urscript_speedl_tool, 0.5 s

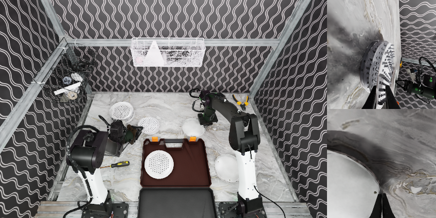R 250 845 568, 1 100 3, 99 -2 11, 3. L -130 828 533, 60 40 69, 28 -92 29, 16. Camera 879, 0 77 64, 100 0 0

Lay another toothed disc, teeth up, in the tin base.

speedl(in_tool([-0.016, -0.009, 0.015, 0.00, 0.02, 0.00]), a=5) # right
rq_move(255) # right
speedl(in_tool([0.000, 0.061, -0.025, -0.14, 0.00, 0.00]), a=5) # left
rq_move(246) # left
